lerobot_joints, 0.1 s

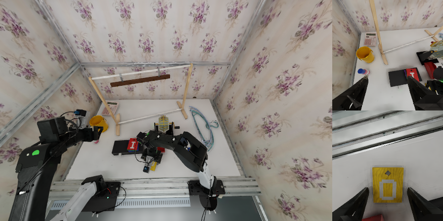R joints 58 118 81 -58 -18 -109, 145 26 24, -30 9 -95, 25 97 1, 79. L joints 10 49 65 -57 12 10, 245 314 292, 77 -7 -64, -9 -100 0, 82. Camera -56 -60 791, 64 -2 -77, -2 -100 1
{"right_j1.pos": 58.1, "right_j2.pos": 118.3, "right_j3.pos": 81.3, "right_j4.pos": -57.9, "right_j5.pos": -18.2, "right_j6.pos": -108.5, "right_grip.pos": 86, "left_j1.pos": 10.2, "left_j2.pos": 48.6, "left_j3.pos": 65.0, "left_j4.pos": -57.4, "left_j5.pos": 12.2, "left_j6.pos": 10.2, "left_grip.pos": 89}

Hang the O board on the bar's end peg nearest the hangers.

{"right_j1.pos": 58.2, "right_j2.pos": 119.9, "right_j3.pos": 81.3, "right_j4.pos": -57.1, "right_j5.pos": -18.3, "right_j6.pos": -107.8, "right_grip.pos": 87, "left_j1.pos": 10.2, "left_j2.pos": 49.1, "left_j3.pos": 64.7, "left_j4.pos": -57.3, "left_j5.pos": 12.0, "left_j6.pos": 10.2, "left_grip.pos": 89}
